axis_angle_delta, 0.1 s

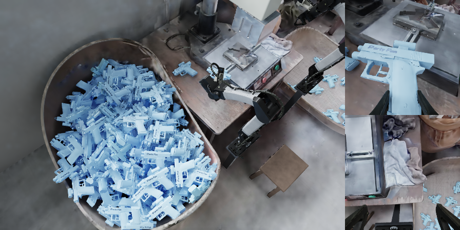R 273 -373 304, 44 -1 -90, -1 -100 0, 93. L 330 223 154, 38 -75 -54, -87 -49 7, 39. Camera -111 961 1319, 35 -30 -89, -65 -76 0

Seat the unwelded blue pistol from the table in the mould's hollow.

right position: 0.0 0.0 0.0
left position: 4.7 -1.3 1.8; rotation: -0.02 -0.34 0.94 13.4; gripper: 0.0
